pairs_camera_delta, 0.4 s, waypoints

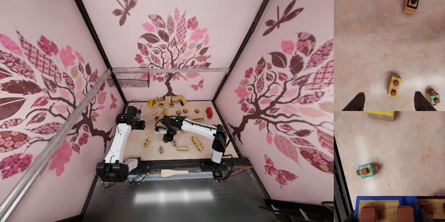R -6 215 763, -34 63 70, 16 -69 71, 63. L -211 124 753, 10 30 95, 99 2 -12, 55. Camera 871, 0 -64 -77

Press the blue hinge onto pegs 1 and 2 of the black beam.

R: position x=-13 y=-27 z=+32 rotation rx=+11.9 ry=+30.0 rz=+29.3 grip=-41 | L: position x=-30 y=+4 z=+13 rotation rx=+2.8 ry=-8.2 rz=-2.6
